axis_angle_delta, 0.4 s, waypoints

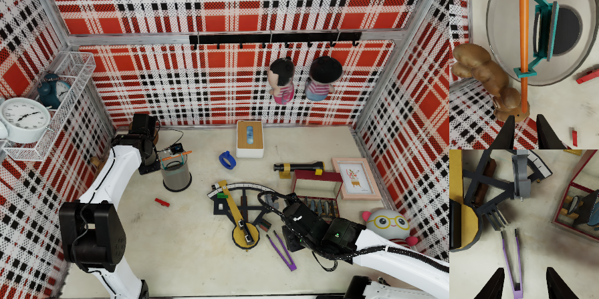R 195 -149 120, 49 13 -86, 29 -96 2, 45. L 423 310 186, 45 17 -88, -82 -30 -48, 22. Camera -124 52 898, 64 0 -77, -1 -100 -1

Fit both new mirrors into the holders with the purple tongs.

right position: -2.9 1.5 -6.5; rotation: 0.28 -0.59 0.76 13.0; gripper: 4.6
left position: 0.0 0.0 0.0; gripper: 2.2
